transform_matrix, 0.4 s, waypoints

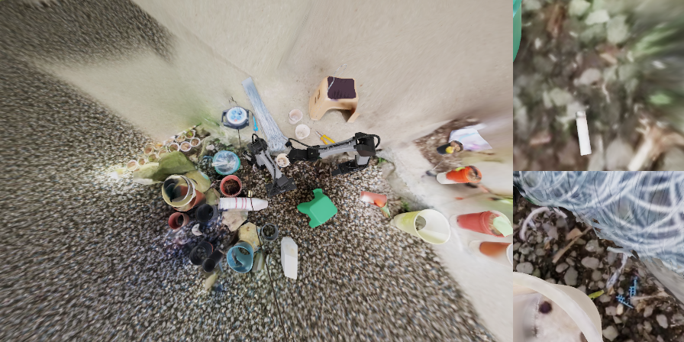R 197 161 293, 41 34 -85, 41 -90 -16, 6. L 344 436 55, 57 45 -69, 65 -76 4, 30. Camera -78 473 1327, 22 -6 -97, -28 -96 0
right matrix: 0.813 0.414 0.409 0.197 0.283 -0.895 0.344 0.161 0.508 -0.164 -0.845 0.293; gripper: 0.006
left matrix: 0.506 0.647 0.571 0.344 0.464 -0.762 0.452 0.436 0.727 0.036 -0.685 0.055; gripper: 0.030

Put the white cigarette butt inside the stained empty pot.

right matrix: 0.814 0.414 0.408 0.197 0.282 -0.895 0.346 0.162 0.508 -0.167 -0.845 0.293; gripper: 0.000
left matrix: 0.503 0.668 0.549 0.338 0.469 -0.744 0.476 0.440 0.726 0.018 -0.687 0.053
